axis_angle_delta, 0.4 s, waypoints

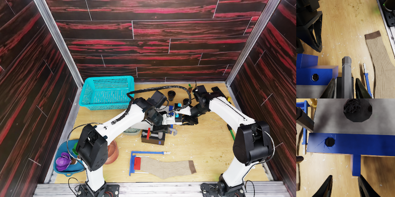R 328 -128 134, 1 56 -83, 99 -11 -6, 40. L 257 -48 170, -7 -59 -80, -99 16 -3, 34. Camera -117 52 882, 63 0 -78, -1 -100 -1

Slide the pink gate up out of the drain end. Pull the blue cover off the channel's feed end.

right position: 1.3 0.0 1.4; rotation: 0.04 -0.77 -0.64 4.1; gripper: 4.0
left position: -0.3 0.4 -0.1; rotation: 0.49 0.81 0.33 1.8; gripper: 3.4
